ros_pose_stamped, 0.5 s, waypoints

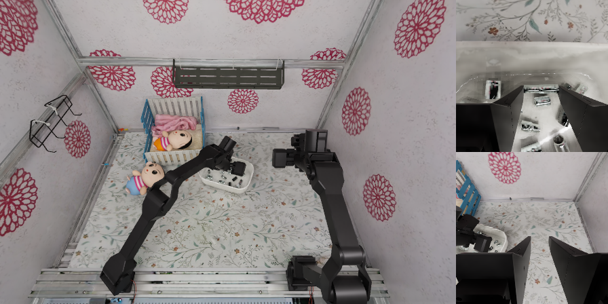R 353 -306 279, 77 1 -64, 0 -100 -1, 24. L 467 -74 27, 36 -29 -89, -39 -91 14, 41. Camera -126 -65 881, 63 0 -77, -1 -100 0
right_pose: {position: {x: 0.3525, y: -0.3064, z: 0.2785}, orientation: {x: -0.906, y: 0.004, z: -0.423, w: 0.006}}
right_gripper: {position: 0.0239}
left_pose: {position: {x: 0.4675, y: -0.0743, z: 0.0273}, orientation: {x: 0.954, y: -0.180, z: 0.211, w: 0.112}}
left_gripper: {position: 0.0410}

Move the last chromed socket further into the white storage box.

right_pose: {position: {x: 0.3527, y: -0.3063, z: 0.2787}, orientation: {x: -0.907, y: 0.004, z: -0.421, w: 0.005}}
right_gripper: {position: 0.0256}
left_pose: {position: {x: 0.4703, y: -0.0775, z: 0.0261}, orientation: {x: 0.953, y: -0.179, z: 0.215, w: 0.116}}
left_gripper: {position: 0.0382}
